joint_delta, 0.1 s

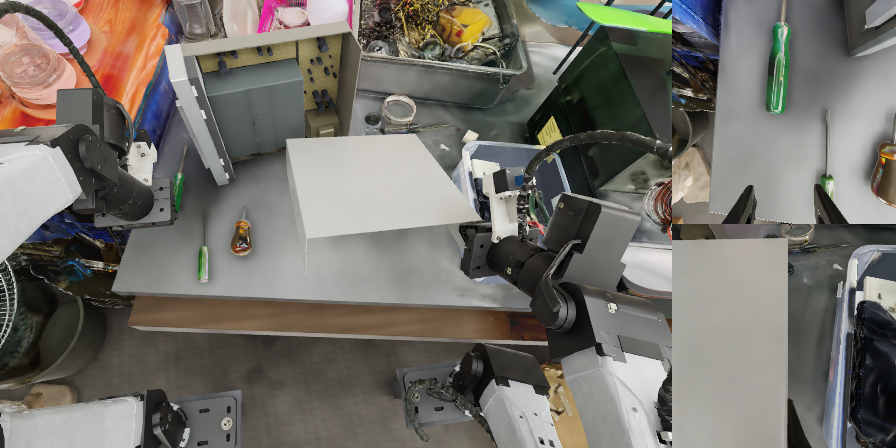R joints -19 36 26 -37 -20 -12, 224 -245 127, 72 12 -68, 7 -99 -10, 1. L joints 3 88 59 -46 0 1, 316 244 84, 26 2 -97, 2 -100 -1, 43. Camera 32 13 585, 43 -11 -89, -12 -99 6

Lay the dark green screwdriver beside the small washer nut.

R500500500500500500499 L508585567523512535499
